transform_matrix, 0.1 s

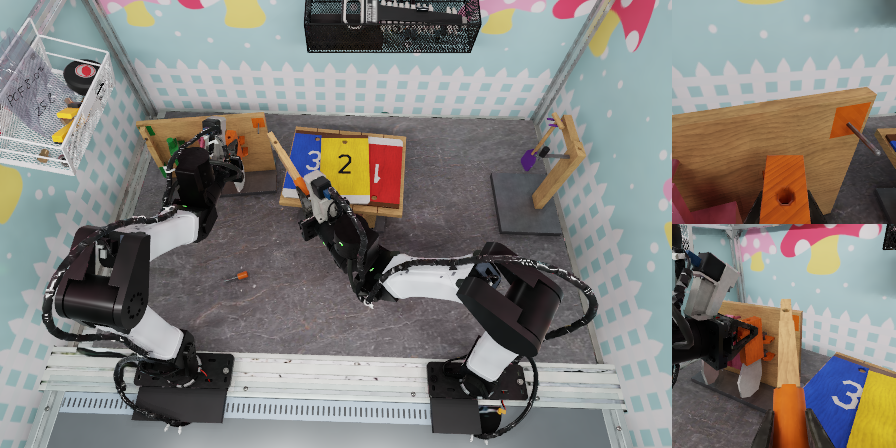R 318 61 235, 83 56 -1, 56 -83 0, 19. L 466 244 192, 97 -11 -22, -11 -99 0, 20. Camera -139 -19 922, 48 2 -87, 4 -100 0
right matrix: 0.012 0.560 0.828 0.318 0.007 -0.828 0.560 0.061 1.000 -0.001 -0.014 0.235; gripper: 0.019
left matrix: 0.221 -0.113 0.969 0.466 -0.020 -0.994 -0.111 0.244 0.975 0.005 -0.222 0.192; gripper: 0.020

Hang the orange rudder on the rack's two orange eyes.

right matrix: 0.013 0.560 0.828 0.318 0.007 -0.829 0.560 0.061 1.000 -0.001 -0.014 0.235; gripper: 0.000
left matrix: 0.264 -0.112 0.958 0.462 -0.031 -0.994 -0.108 0.244 0.964 -0.001 -0.266 0.179; gripper: 0.019
